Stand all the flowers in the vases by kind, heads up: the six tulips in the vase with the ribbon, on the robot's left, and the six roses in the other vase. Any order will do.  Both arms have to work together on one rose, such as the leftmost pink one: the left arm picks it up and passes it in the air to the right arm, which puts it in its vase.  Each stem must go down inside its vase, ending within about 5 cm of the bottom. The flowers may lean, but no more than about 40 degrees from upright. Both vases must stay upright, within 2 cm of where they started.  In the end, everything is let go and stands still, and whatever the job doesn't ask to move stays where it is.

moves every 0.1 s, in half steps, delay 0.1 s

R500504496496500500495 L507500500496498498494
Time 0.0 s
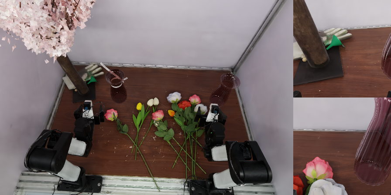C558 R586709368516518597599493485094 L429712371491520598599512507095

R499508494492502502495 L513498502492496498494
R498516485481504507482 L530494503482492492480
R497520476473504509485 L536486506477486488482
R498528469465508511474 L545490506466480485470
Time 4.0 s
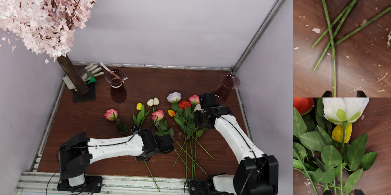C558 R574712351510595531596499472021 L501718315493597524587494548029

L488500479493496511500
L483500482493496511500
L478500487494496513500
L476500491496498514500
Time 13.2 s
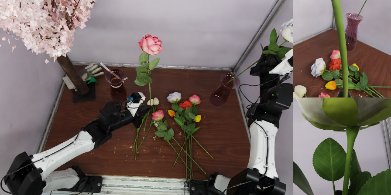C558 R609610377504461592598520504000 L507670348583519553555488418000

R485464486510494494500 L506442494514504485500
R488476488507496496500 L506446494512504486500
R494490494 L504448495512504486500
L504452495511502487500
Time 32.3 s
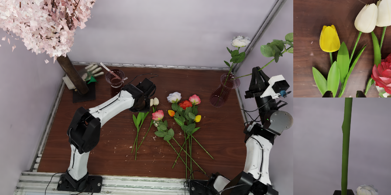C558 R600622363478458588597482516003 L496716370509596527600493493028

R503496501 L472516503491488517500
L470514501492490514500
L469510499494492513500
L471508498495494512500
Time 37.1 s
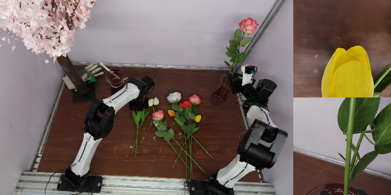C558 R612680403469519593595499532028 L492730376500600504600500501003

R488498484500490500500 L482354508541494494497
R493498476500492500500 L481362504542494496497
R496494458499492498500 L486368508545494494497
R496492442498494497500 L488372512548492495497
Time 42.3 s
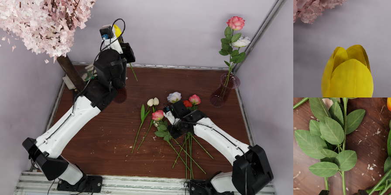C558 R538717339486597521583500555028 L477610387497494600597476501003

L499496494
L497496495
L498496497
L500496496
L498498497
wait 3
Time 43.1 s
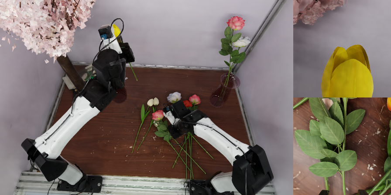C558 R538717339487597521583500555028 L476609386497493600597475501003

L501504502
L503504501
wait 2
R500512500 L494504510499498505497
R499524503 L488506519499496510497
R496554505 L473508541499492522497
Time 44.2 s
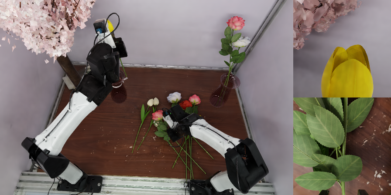C558 R539728339488598518583500555028 L468609392491493599599485508003

R486552520505498504500 L487534557497498530497
R489548516 L489550548497500523497
R486540520506498506500 L494566541499502517497
R489534513505498504500 L492592537498502513497
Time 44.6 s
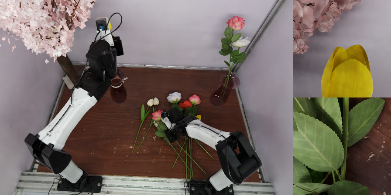C558 R538736341488598518583500555028 L464614398489494599599498511003

R492530507 L490594529500502507497
R496516505 L494560517
R496510505 L494542510505502497497
R497508499 L492540510506500494497
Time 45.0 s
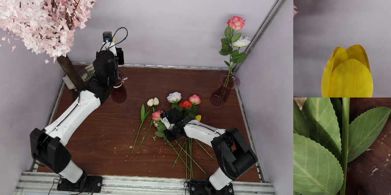C558 R537740343487597520583500555028 L463631403489500599599504511003

R500510496 L489546509503500494497
R501510495 L487564517496498493497
R501510495 L485568523495496491497
R501508495 L486566524493496492497
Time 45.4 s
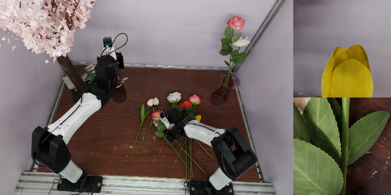C558 R536740343487597520583500555028 L462639404488502599599503512003

R501504497500498500472 L488586530488496491497
R501506497500500500472 L487604538482496492497
R502506496499500498489 L489606537480496493497
R502506496 L493614535478496494497
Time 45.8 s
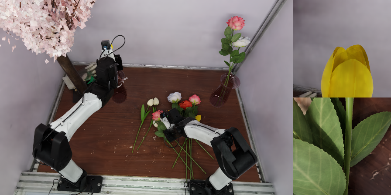C558 R536740343486597521583500556003 L459647407485506599599499515003

R502504496 L492620530475496494497
R502504496 L494608525479496496497
R501492497 L493610523479496496497
R498478501 L493608520479496496497
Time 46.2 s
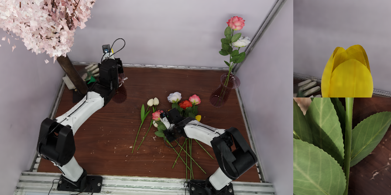C558 R536740343486597521583500556003 L458659411483515597598497517003

R497448506 L494592517483498499497
R495420515503500501497 L494580513486498499497
R492412518 L496562509488500500497
R504398523514502508497 L498550508491500501526
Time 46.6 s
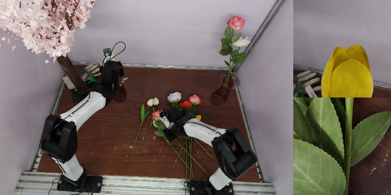C558 R536737343487597519583500556003 L457666412482520596598496519003

R514390524522504510497 L498546508494500501526
R518394522522504510497 L496544509492500502519
R528392528530504512497 L499542498492500502500
R538394529536506514497 L500536488494500501500
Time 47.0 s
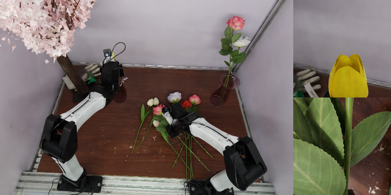C558 R537725345484595525583499555003 L457668412482521596598496519028

R539402526537506515497 L502530485
R542404524540504516497 L511514468496502500500
R540404528540504516497 L520496451496502500500
R535408528540504516497 L522490443496502500500
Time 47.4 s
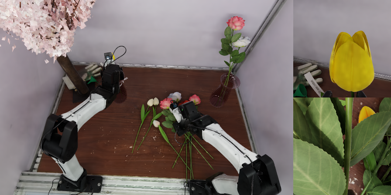C558 R544714347480590540586496552003 L458673410483525595598498519028

R533400529542502517497 L528492442489504502500
R532398527544500520497 L530508445480506502500
R530402527542500519497 L529522450477506504500
R530398527544500520497 L535532454471508506500
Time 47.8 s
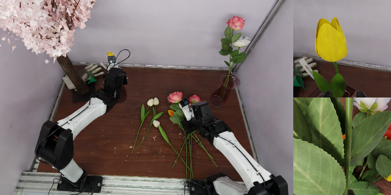C558 R552704350478581555588492547003 L464672402487530595599498514028

R527392526546500519497 L542530457469510507500
R526398524543498518497 L541520464473510505500
R528390523546498519497 L546524464470512504500
R530388524549498520497 L549538462465514504500
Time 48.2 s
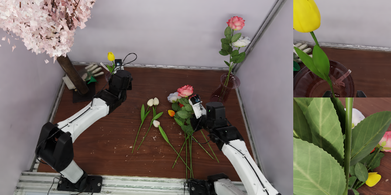C558 R559694353475569568590491542003 L471676396492542590600502508028

R526394520545498517497 L547546465465512504500
R526386520550496517497 L551560465462514506500
R527380519552496518497 L550568463458514508500
R526386517550496517497 L547562465461514509500
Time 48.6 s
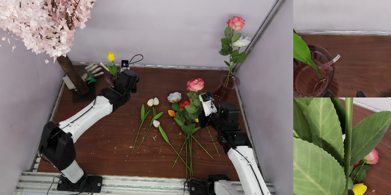C558 R566684356473556578592492538003 L478679391497555584600503501028

R526380517551496516497 L543560467463514508500
R526374517551496516497 L539564468463514508500
R530376515550496514497 L537566471463514508500
R530370512550496514497 L535570472463514508500
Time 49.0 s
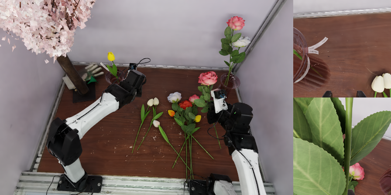C558 R573674359472540587594492533003 L485686388502567574600505493028

R529366510552496513497 L531570474463516508500
R532360511552496513497 L531570474464516505500
R518380508543496509497 L523554480473512505500
R520378507545496508497 L523554480473512505500
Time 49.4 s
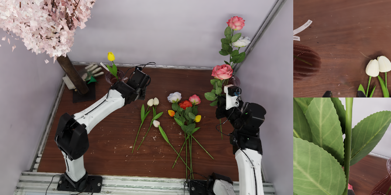C558 R581664362473524593596494529003 L490694385505578562599505486028

R525366506547496509497 L525554480472514507500
R537352508552498509497 L530560480467516508500
R527366503545498506497 L524554481472514507500
R523362500547498505497 L521558476470514508500
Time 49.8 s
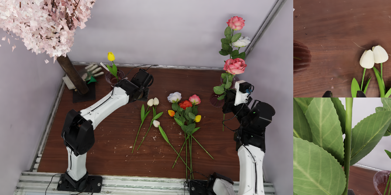C558 R587656366474510596596497526003 L494700384507585553598504480028

R525358499550498505497 L521558473470516508500
R535350500552500506497 L527562475467518508500
R527370495544500504497 L521556476473514509500
R523366491546498503497 L520554474473514509500
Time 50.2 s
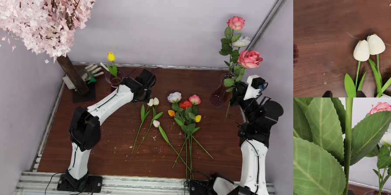C558 R594646369476495597597499524003 L497706383509590542597502475028

R524360490546500503497 L519552473473514509500
R535352493549502504497 L522554475472516507500
R526372489543502502497 L515548475476514507500
R521378485540502502497 L508544474479512508500
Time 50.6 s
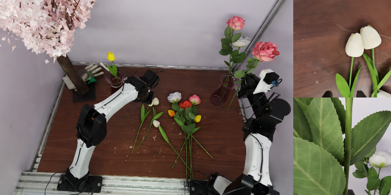C558 R600635372478481596597501522003 L501712382510594532595500470028

R519386482538502501497 L505534476483510507500
R522386482538504501497 L506526483485508506500
R521394481535504500497 L505526485487508505500
R517404481532504502497 L504526484487508505500
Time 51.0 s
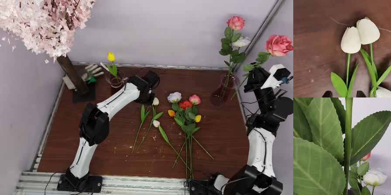C558 R604627373479470593597501522003 L502714381510596527595499467028

R513412478528504500497 L501528483488506507500
R510418478526504501497 L501524486490506506500
R510424478523506500497 L499522487492506507500
R511426479523506500497 L499522487492506507500
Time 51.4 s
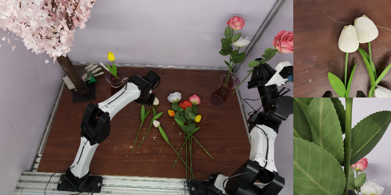C558 R606622374480464591598502522003 L502715380510596525594498466028

R514428480522506498497 L499520487492504507500
R514428480522506498497 L499520487492504507500
R508434479521504499497 L498518489494504506500
R505438476518504499497 L499512494495502503500
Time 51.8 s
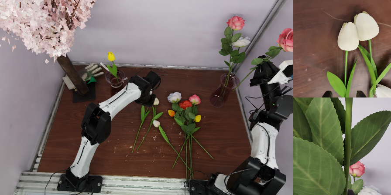C558 R608619375481460590598502521003 L502717379509597523594499465028

R502442476515504498497 L499504498
R500444477515504498497
R500446477514504496497
R500448477514504496497
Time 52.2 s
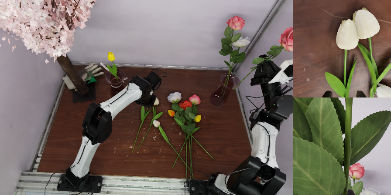C558 R608618375481459589598502521003 L503718379509597521593500464028

R499454479512504497497
R499468482511502498497
R496480486
R496486489
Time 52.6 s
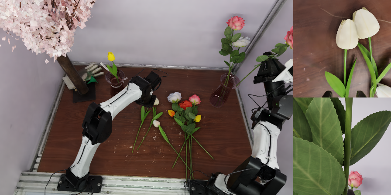C558 R609613373483455588598500520003 L503717379509597521593500464028

R496492493
R495496496
hold
hold
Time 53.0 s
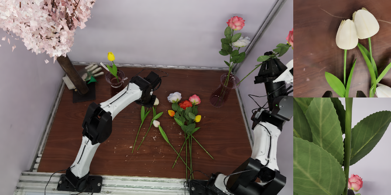C558 R608612372482453587598499520003 L503717379509597521593499464028

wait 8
R502506511500498500497 L501512502497502502500
R503508521500496500497 L502524503491502505500
R507518543503490501497 L504550507482502508500
R512528563503484501497 L503574505474504511500
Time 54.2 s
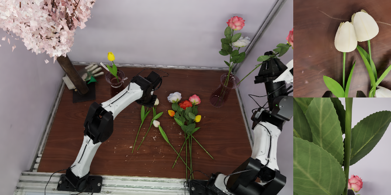C558 R608611372482452586598499520003 L504719380508598520593499464028

R509550569503480501497 L498588501476504510500
R501562560503480501497 L488590495478502511500
R491570540502484499497 L484574493485502506500
R485576525502488496497 L489556502494500501500
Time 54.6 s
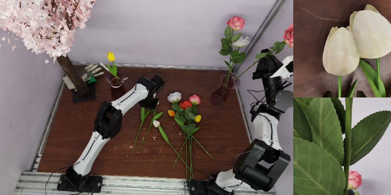C558 R612619383479452585597501525003 L505734381503600509593500463028

R487590522498490497497 L492536507
R491606528493492500497 L492528507
R495592526491494501497 L492520507
R497590534485494502497 L490516503
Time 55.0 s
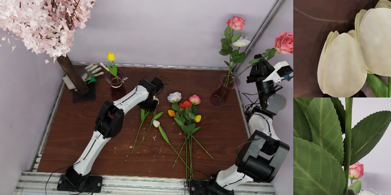C558 R612630386477451584596501527003 L505738381504600508593500463028

R498586540483496503497 L488516500
R498582540482496501497 L487516498
R503594552475496505497 L487514498
R507600559469496507497 L487514498
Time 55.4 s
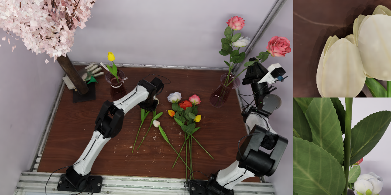C558 R612638390477455586596504528003 L506739382504600509593499463028

R509600562467498508497 L489512497
R509606567463498508497 L493508500498500501471
R508602565463498508497 L496506498498500501471
R507586554469498507497 L497506495497500502489
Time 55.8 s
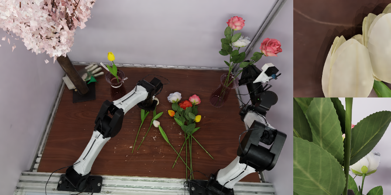C558 R614649397478466592596512527003 L505739382504600508593499463007

R506596553467498508497 L497506495
R506606553466498509497 L497506495
R503592545471498506497 L497506495
R502590538474498506497 L499492498
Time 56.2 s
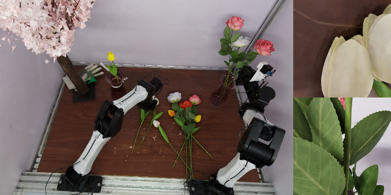C558 R615660403479478595595519525003 L505739382504600508593499463002

R502586534475498505497 L501478502
R500572528481498504497 L501450506501500502498
R497562523485496502497 L502422511
R496548516489496502497 L503412512
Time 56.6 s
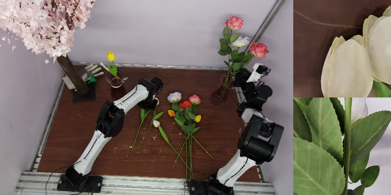C558 R616669407480487597594525522003 L505738382503600506593500463002

R494534513493496500519 L499400510513500495498
R493528511495496499519 L487402498514500496498
R493524511495496499515 L482398492517500497498
R496524500496496500500 L490362506534500487498
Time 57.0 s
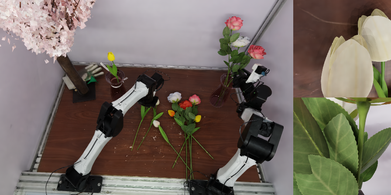C558 R617671407481489597594525522021 L504731382503600506593500463002

R498522492 L491338508545498482498
R499520482 L493332511552498481498
R494522462493496500500 L501334521557498478498
R485520444490496499500 L501348521557498478498
